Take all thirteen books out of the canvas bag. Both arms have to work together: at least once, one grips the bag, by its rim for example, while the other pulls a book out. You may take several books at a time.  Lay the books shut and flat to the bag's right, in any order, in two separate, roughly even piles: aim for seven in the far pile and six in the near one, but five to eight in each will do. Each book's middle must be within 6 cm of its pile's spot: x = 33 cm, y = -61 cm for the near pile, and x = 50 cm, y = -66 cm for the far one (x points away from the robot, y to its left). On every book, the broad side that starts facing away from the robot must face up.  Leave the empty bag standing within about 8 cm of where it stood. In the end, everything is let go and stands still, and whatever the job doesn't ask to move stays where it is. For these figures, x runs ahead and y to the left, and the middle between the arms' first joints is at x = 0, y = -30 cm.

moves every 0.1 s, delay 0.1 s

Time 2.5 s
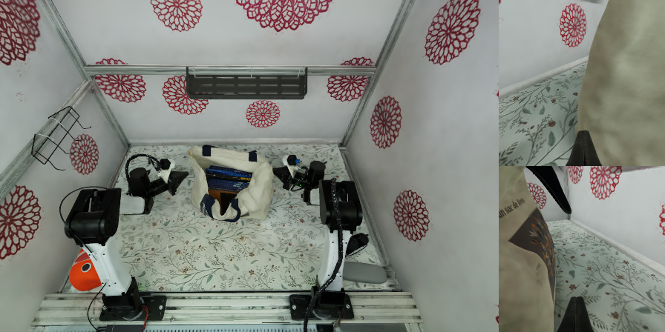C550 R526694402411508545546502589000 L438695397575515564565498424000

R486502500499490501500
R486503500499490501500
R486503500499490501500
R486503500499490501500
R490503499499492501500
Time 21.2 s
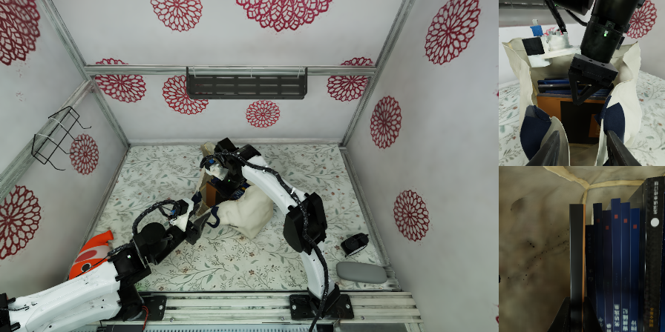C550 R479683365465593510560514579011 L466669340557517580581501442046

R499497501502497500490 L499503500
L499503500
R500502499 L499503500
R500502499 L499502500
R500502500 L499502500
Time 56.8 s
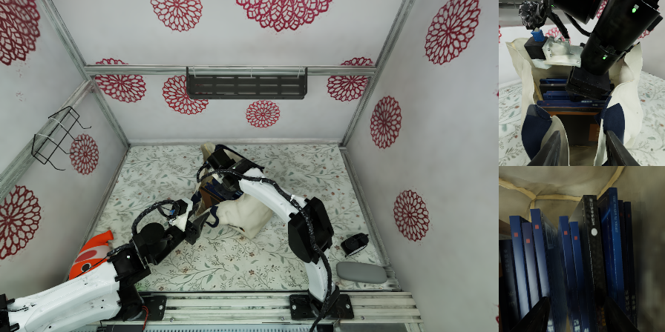C550 R483686375485587546565473571052 L465669340556517581582501443045

R498497502
R499498501
R499498501
R499498501
hold
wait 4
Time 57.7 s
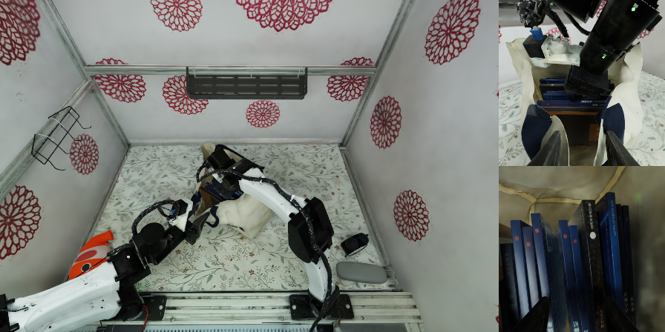C550 R483685375484587547565473571052 L465669340556517581582501443044

hold
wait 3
R500505499
R501509499500502499500
R501513499501503499500
R503517499501504498500
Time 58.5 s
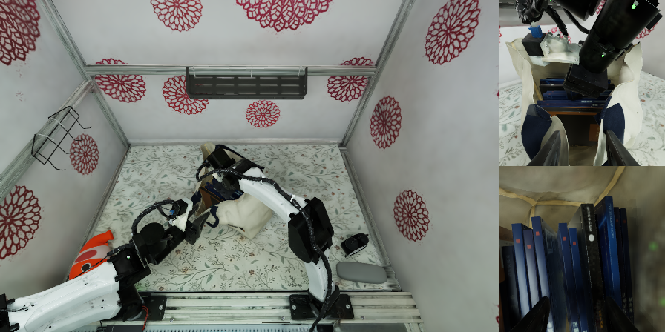C550 R483685376484586548566473570052 L465669340556517581582501443044

R504516498500504498500
R503511498500503499500
R504511500
R506511502
R508511504
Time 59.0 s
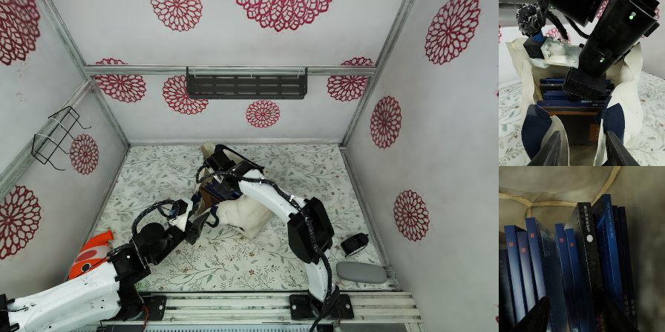C550 R483686376485585550567472569052 L465669340556517581582501443044

R508511505
R508512505499501497495
R509512505499500497495
R508512505499500497492
R508512505498500498494
R508513505498500498492
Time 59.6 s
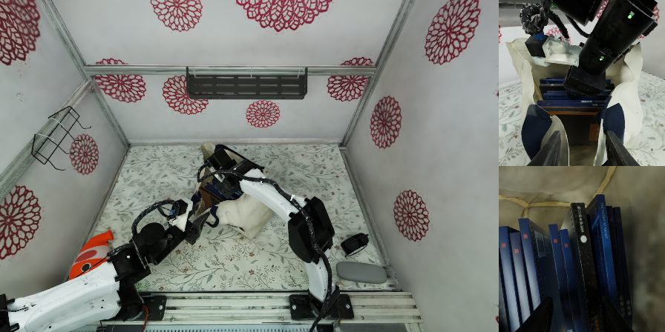C550 R484686378485585550567472568043 L465669340556517581582501443044

R507513505498500498494
R505513503
R504513501498500498500
R503512501498500498500
R503510500498500498500
R502506500498500498500
R502503499498500498500
R502500498498500498500
R502497498498500498500
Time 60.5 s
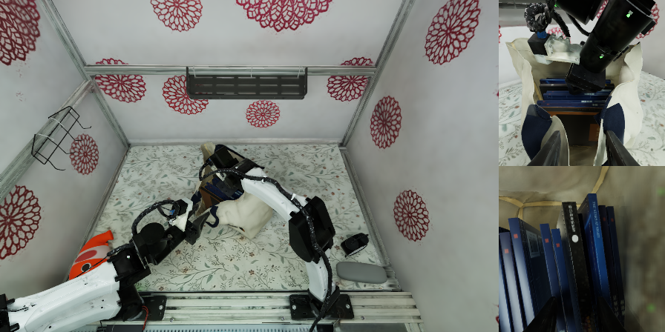C550 R485685379485585551568471568038 L465669340556517581582501443044

R501499496497500498505
R500502495497499498505
R500506494497500498509
R499508492497500498506
R498508492497500498508
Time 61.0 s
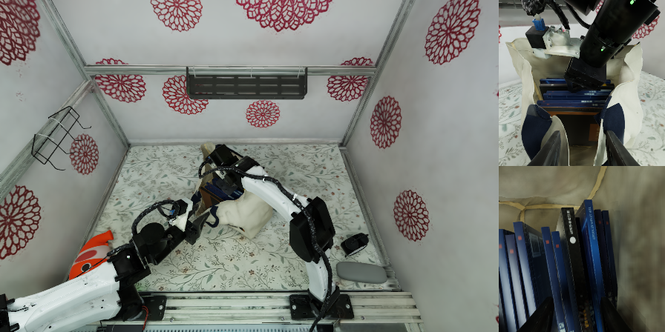C550 R485683379485585551568471568047 L465669340556517581582501443044

R498507492497500498506
R499507492497500498500
R499507493497500498500
R500506495497501499500
R500506496
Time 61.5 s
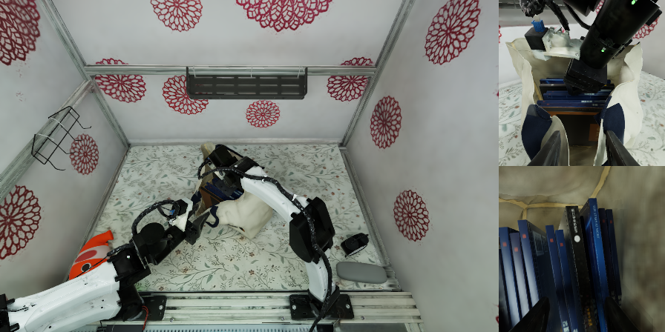C550 R484683378486585550567471568053 L465669340556517581582501443044

R500506496
R500506496
R499505496
R499505497
R499504498
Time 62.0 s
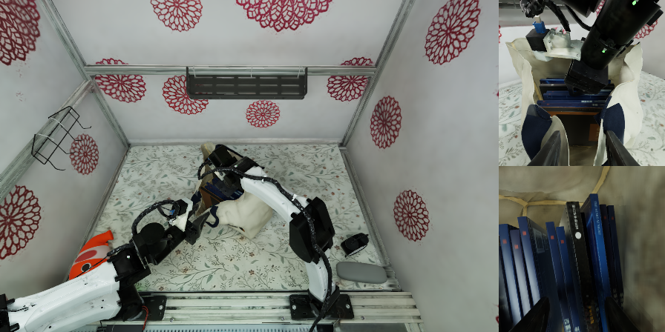C550 R485684377486586549568472568053 L465669340556517581582501443044

R499504500
R500503501
R499503501
R500503501
R500502501
hold
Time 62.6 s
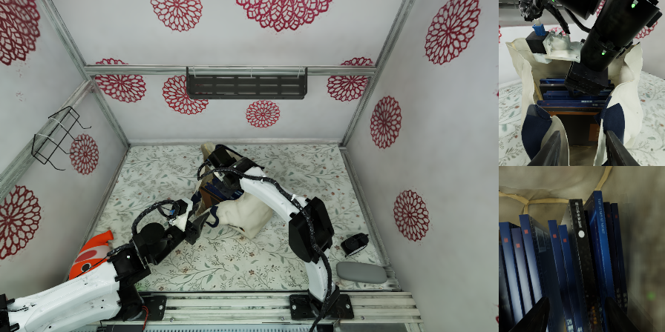C550 R484684376487587548568473568053 L465669340556517581582501443044

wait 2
R501501501
R501501502
R502502503501499500493
R502503503501499500493
R501506503501499500495
R501509502
R502510502
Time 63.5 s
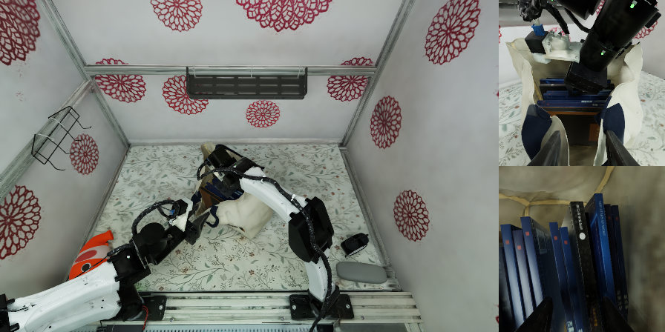C550 R484685377486586549568473568046 L465669340556517581582501443044

R502512501
R502512502
R502511501
R502508501
R503507501
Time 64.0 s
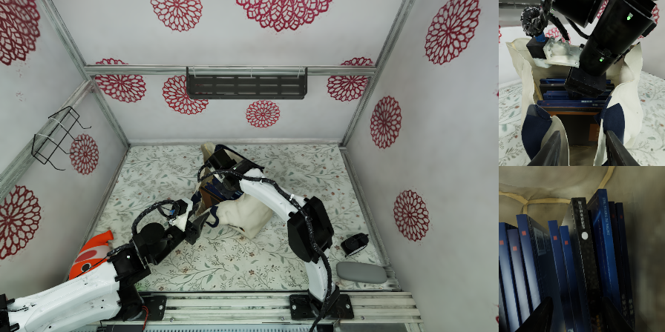C550 R484687377486586549568472568046 L465669340556517581582501443044

R502507501
R502507501
R503507501
R503507500
R503502500
hold
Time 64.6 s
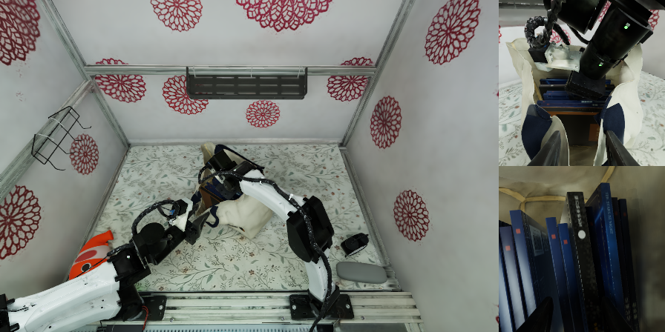C550 R484689377486586549567472568046 L465669340556517581582501443044

hold
R501498499
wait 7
R500499498
R499498497
R498498496500500500494
R497499494500500499494
R496498494500500500495
R496498494
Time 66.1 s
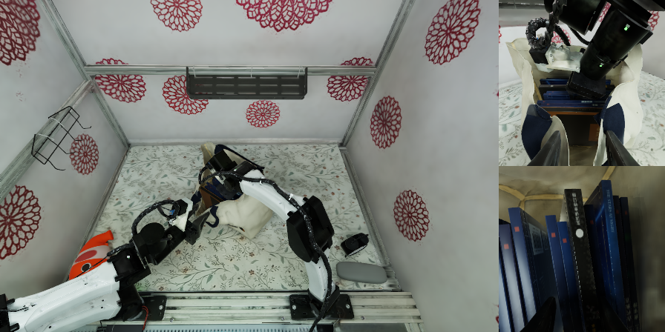C550 R485689377487586549567472569040 L465669340556517581582501443044

R497498495
R496498495499500501500
R496498496497499503500
R497500496494497504500
R497501496492496506500
R496503496490495507500
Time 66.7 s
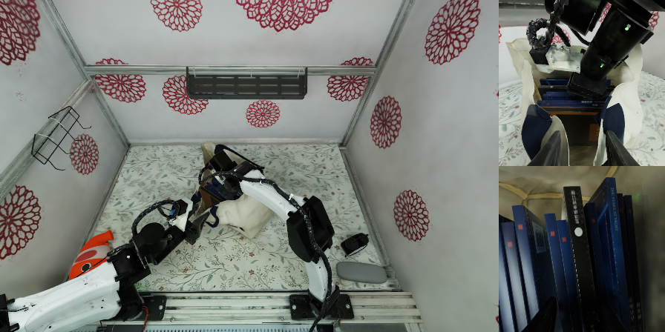C550 R484689376484587546567475570039 L465669340556517581582501443044

R497506497490494506500
R497510497490493504500
R497511497492494502500
R497514497493494501500
R497516499494494500500
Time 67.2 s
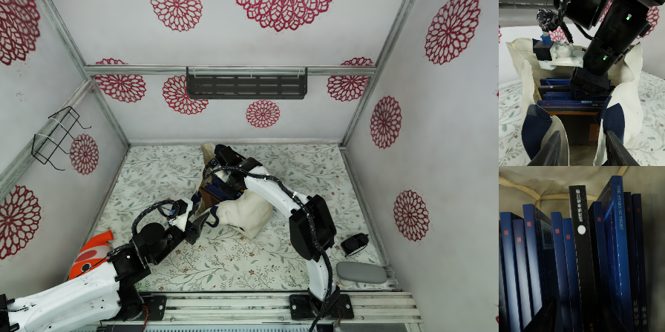C550 R484690375477590538565485575039 L465669340556517581582501443044

R497516502495495500500
R497516502495496499500
R497514502496497499500
R496512501497497499500
R496510501497498499500
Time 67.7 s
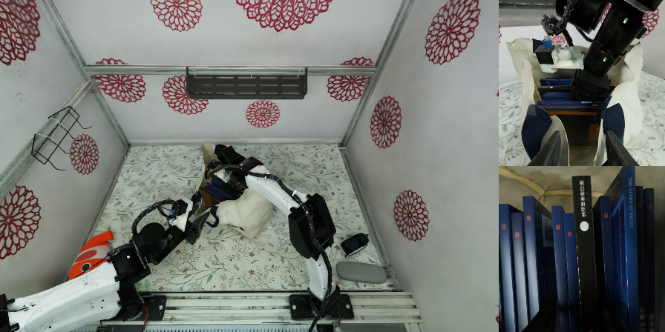C550 R485691376475590535562487577039 L465669340556517581582501443044

R496510501497498499500
R496510501497498500500
R496509500497499500500
R498507500
R498507499
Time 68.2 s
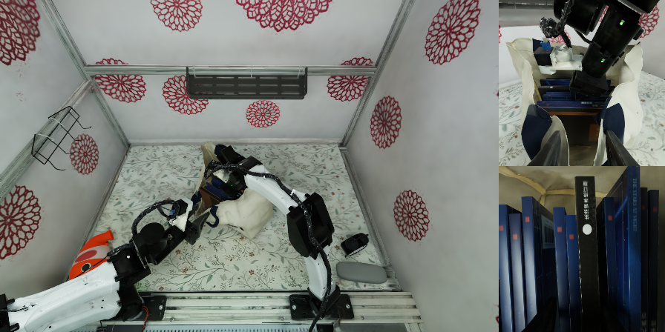C550 R484692376475591534561488578039 L465669340556517581582501443044

R499506499
R499506499
R499506499
R499506499
R499506499
R499506499
R500506499
R500506499
R500506499
R500506499
R500506499499500500462
R500506499499500500462
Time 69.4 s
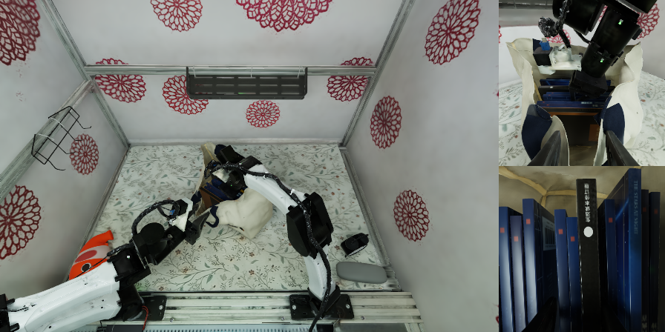C550 R483692376474591533561488579030 L465669340556517581582501443044

R501506500499500499471
R501506500499501499471
R502506500499501499471
R502506500
R502505500
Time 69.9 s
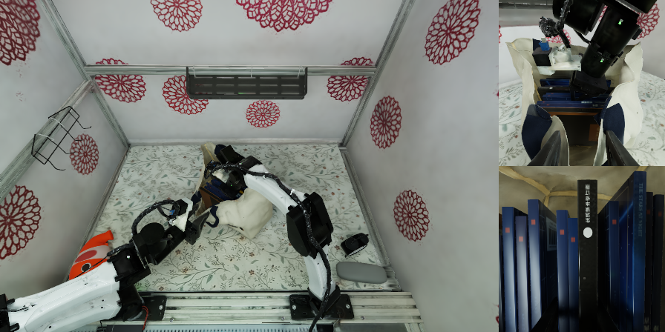C550 R483692376474591533560488579029 L465669340556517581582501443044

R502505500
R502506500
R502505500
R502505500
R502505500
R502505500
R502505500
R502505500
R502505500
R502505500
R502505500
R501495495497498499490
R501486490495493499490
R500474490494493501490
R501463490494493504490
R502452492495494508490
R503441493496496511490
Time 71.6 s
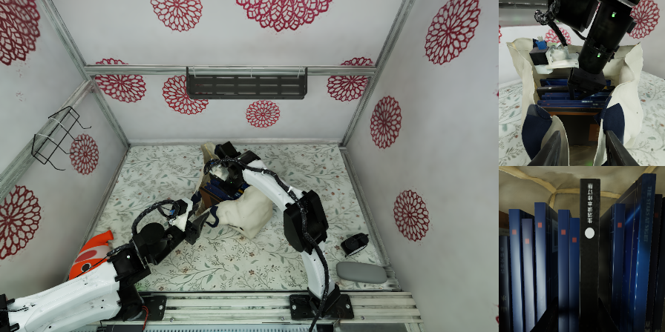C550 R483691375473593523557496582029 L465669340556517581582501443044

R503430496498498514490
R502422498500499517490
R501429499504499515490
R502426500505501517490
R504426499505502517490
